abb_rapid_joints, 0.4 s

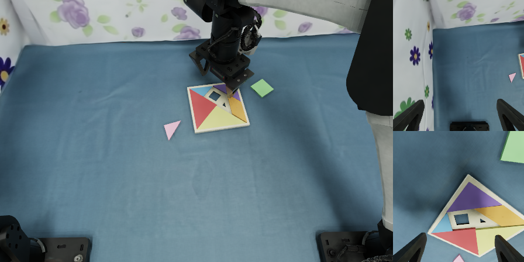R joints 36 134 114 -70 0 84, 367 -40 51, 0 1 -100, -74 -67 -1, 86. L joints 12 78 99 -85 6 12, 277 351 316, 46 -1 -89, -2 -100 0, 94. Camera -5 31 497, 47 -3 -88, -2 -100 3
T_ROB_R: MoveAbsJ [36.2,133.8,114.5,-70.2,-0.3,84.3], vmax, fine, tool0;
T_ROB_R: g_MoveTo 85.9;
T_ROB_L: MoveAbsJ [12.2,78.1,99.2,-84.6,5.9,12.0], vmax, fine, tool0;
T_ROB_L: g_MoveTo 94.0;

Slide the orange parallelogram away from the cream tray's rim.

T_ROB_R: MoveAbsJ [35.2,135.0,113.5,-68.5,0.0,84.5], vmax, fine, tool0;
T_ROB_R: g_MoveTo 87.1;
